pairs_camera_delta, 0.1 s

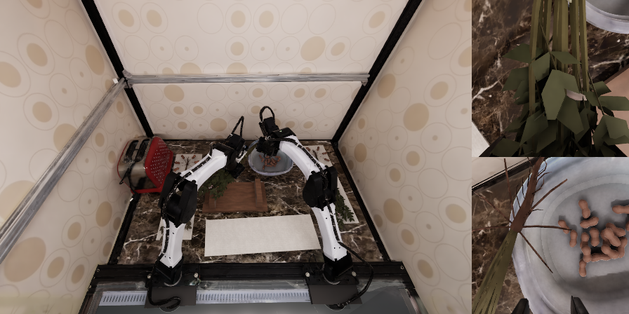R 141 -34 994, -12 17 98, 92 38 5, 34. L -19 58 945, 7 29 95, 77 60 -24, 74. Camera 896, 0 -64 -77

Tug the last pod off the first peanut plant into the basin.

R: position x=+8 y=-3 z=-3 rotation rx=+0.2 ry=+1.3 rz=+0.6 grip=+1 | L: position x=+6 y=+28 z=-17 rotation rx=-4.1 ry=-10.4 rz=-24.8 grip=-10
